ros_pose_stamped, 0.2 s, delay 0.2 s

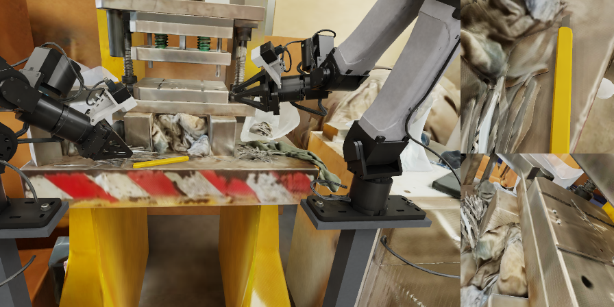R 252 -111 156, 30 94 -19, 83 -16 53, 22. L 179 140 41, 44 -69 -58, -88 -46 -13, 27. Camera -417 6 274, 92 -14 -37, -13 -99 6
right_pose: {position: {x: 0.2520, y: -0.1108, z: 0.1558}, orientation: {x: -0.471, y: -0.610, z: -0.600, w: 0.216}}
right_gripper: {position: 0.0225}
left_pose: {position: {x: 0.1788, y: 0.1403, z: 0.0414}, orientation: {x: 0.744, y: -0.485, z: 0.419, w: 0.189}}
left_gripper: {position: 0.0272}

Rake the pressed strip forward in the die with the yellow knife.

right_pose: {position: {x: 0.2518, y: -0.1114, z: 0.1544}, orientation: {x: -0.474, y: -0.609, z: -0.597, w: 0.218}}
right_gripper: {position: 0.0215}
left_pose: {position: {x: 0.1783, y: 0.1251, z: 0.0464}, orientation: {x: 0.733, y: -0.506, z: 0.408, w: 0.200}}
left_gripper: {position: 0.0268}
